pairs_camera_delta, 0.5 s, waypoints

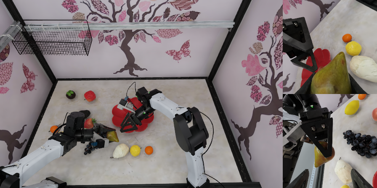R -89 161 800, -80 60 0, -9 -12 99, 74. L -139 198 790, 90 11 41, -15 99 6, 47. Camera 889, 0 -64 -77

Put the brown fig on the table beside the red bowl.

R: position x=-55 y=+33 z=-11 rotation rx=+1.3 ry=-0.7 rz=+0.5 grip=+1 | L: position x=+0 y=+0 z=+0 grip=-25
